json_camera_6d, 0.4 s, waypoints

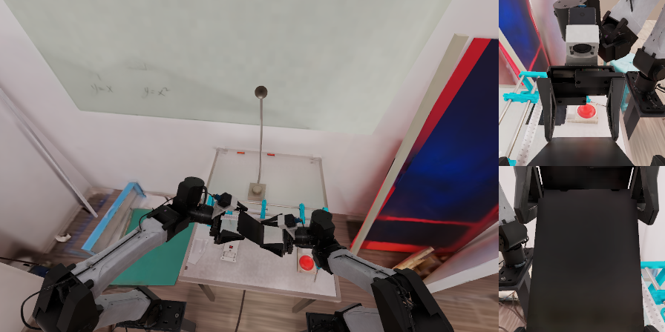R 49 225 703, -100 -1 10, 7 -74 67, 77. L -22 175 659, 95 26 16, -8 73 -67, 95. Camera 883, 2 -65 -76
{"right": {"position": [0.049, 0.225, 0.703], "rotation": [-0.065, -0.675, -0.735, 0.073, -0.738, 0.671], "gripper": 0.077}, "left": {"position": [-0.022, 0.175, 0.659], "rotation": [0.292, -0.628, -0.721, -0.085, 0.734, -0.674], "gripper": 0.095}}

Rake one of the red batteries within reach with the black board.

{"right": {"position": [0.049, 0.225, 0.703], "rotation": [-0.065, -0.672, -0.738, 0.072, -0.740, 0.668], "gripper": 0.064}, "left": {"position": [-0.019, 0.177, 0.659], "rotation": [0.292, -0.626, -0.723, -0.089, 0.735, -0.672], "gripper": 0.065}}
